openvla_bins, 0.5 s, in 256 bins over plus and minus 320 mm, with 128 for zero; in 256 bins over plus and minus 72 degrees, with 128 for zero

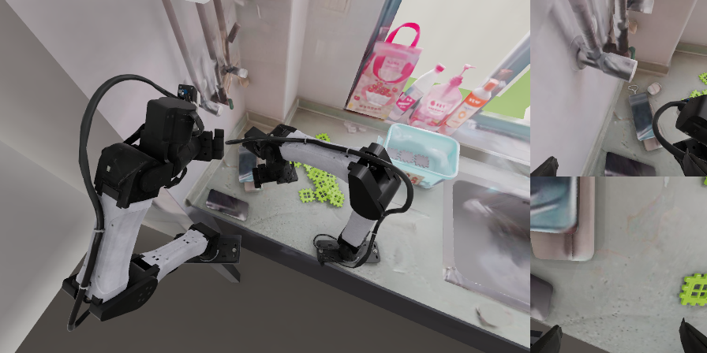R 30 22 817, 1 43 90, 98 -18 7, 90. L -155 -101 575, 7 -42 91, 99 11 -2, 92. Camera 828, -1 -49 -87

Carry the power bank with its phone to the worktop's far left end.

128 128 128 127 128 128 255 128 128 128 128 128 128 255
